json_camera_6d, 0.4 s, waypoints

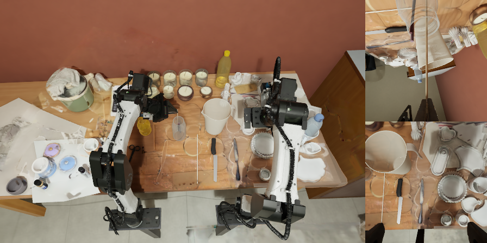R 275 -9 796, 0 5 100, 100 -2 0, 94. L -32 -40 900, 75 15 64, -7 -95 31, 1. Camera 1000, -2 -52 -85
{"right": {"position": [0.275, -0.009, 0.796], "rotation": [-0.022, -0.998, 0.055, 1.000, -0.022, -0.004], "gripper": 0.094}, "left": {"position": [-0.032, -0.040, 0.900], "rotation": [-0.658, 0.277, 0.701, -0.071, -0.949, 0.307], "gripper": 0.001}}

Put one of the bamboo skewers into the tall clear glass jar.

{"right": {"position": [0.275, -0.008, 0.796], "rotation": [-0.022, -0.998, 0.055, 1.000, -0.022, -0.004], "gripper": 0.094}, "left": {"position": [-0.030, -0.025, 0.930], "rotation": [-0.634, 0.325, 0.701, -0.054, -0.924, 0.380], "gripper": 0.000}}
